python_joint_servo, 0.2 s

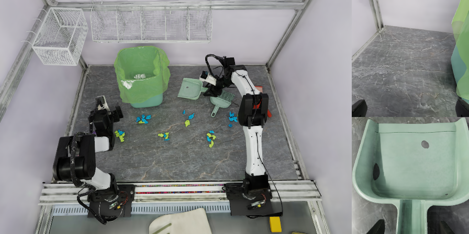R joints 5 149 132 -61 -37 -66, 534 -160 32, 13 61 -78, 96 -27 -5, 56. L joints 4 89 22 49 -7 -2, 392 353 96, 92 19 -34, 21 -98 2, 90. Camera -124 31 935, 48 -2 -88, -2 -100 1
right.servo_j([0.083, 2.598, 2.302, -1.068, -0.650, -1.150])
right.gripper.move(0.056)
left.servo_j([0.072, 1.559, 0.379, 0.854, -0.123, -0.043])
left.gripper.move(0.090)

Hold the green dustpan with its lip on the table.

right.servo_j([0.091, 2.565, 2.261, -1.022, -0.643, -1.131])
